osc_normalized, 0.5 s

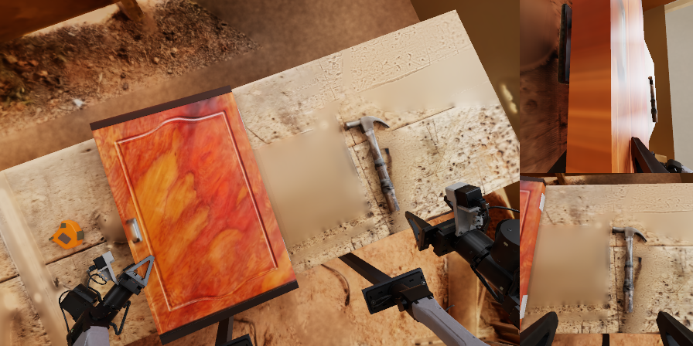R 312 -305 327, 60 1 -80, 1 -100 0, 92. L 380 390 60, 52 -74 -42, 0 -49 87, 46. Camera 490 54 917, 2 -7 -100, -33 -94 6

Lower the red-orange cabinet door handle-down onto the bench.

[0.000, 0.000, 0.000, 0.000, 0.000, 0.000, -0.99, 0.005, 0.004, -0.018, 0.001, 0.001, -0.008, 0.08]
